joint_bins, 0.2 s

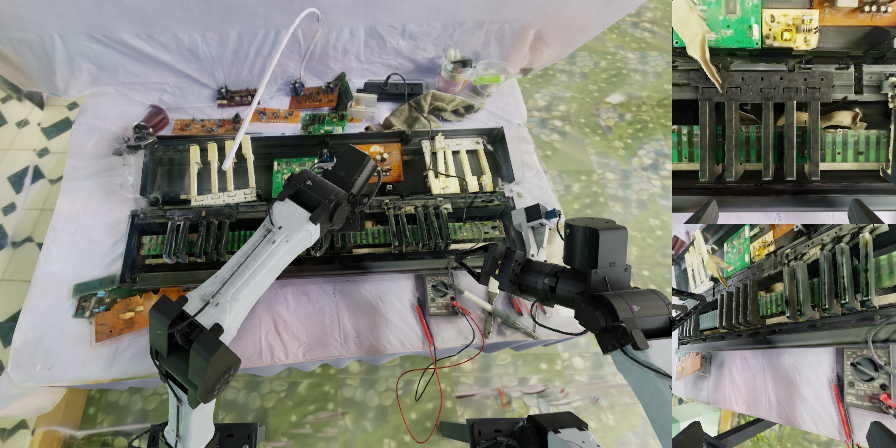R joints 4 64 58 -46 -31 27, 283 -201 220, 49 56 -67, -1 -77 -64, 94. L joints -37 119 116 -67 -13 -37, 406 54 171, 40 -1 -92, 3 -100 2, 77. Camera 58 43 842, 44 0 -90, -2 -100 -1

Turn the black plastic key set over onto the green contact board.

128 128 128 128 128 128 253 128 124 131 122 127 128 211
